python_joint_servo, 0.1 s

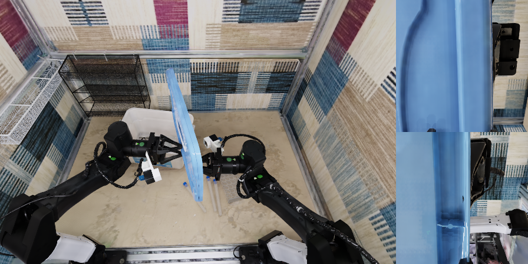R joints 23 66 38 31 -65 94, 216 -44 312, 2 100 3, -2 3 -100, 0. L joints -27 82 56 28 69 91, 257 1 331, -11 -99 1, 2 -1 -100, 39. Camera -122 -53 886, 63 -2 -77, -3 -100 0
right.servo_j([0.408, 1.147, 0.668, 0.544, -1.140, 1.640])
right.gripper.move(0.000)
left.servo_j([-0.464, 1.429, 0.976, 0.485, 1.204, 1.585])
left.gripper.move(0.039)

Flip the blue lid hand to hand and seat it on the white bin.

right.servo_j([0.412, 1.150, 0.668, 0.545, -1.142, 1.640])
left.servo_j([-0.468, 1.438, 0.958, 0.499, 1.200, 1.590])
left.gripper.move(0.031)
